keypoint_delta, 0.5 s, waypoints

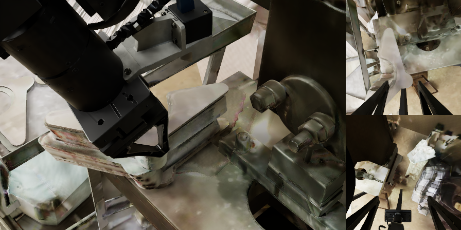R 415 158 118, 22 88 42, 88 1 -48, 93. L -27 360 346, 42 88 23, 48 0 -88, 57. Camera 460, 0 70 71, 100 0 0

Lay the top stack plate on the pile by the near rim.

R500500500 L504509501501500503500499502
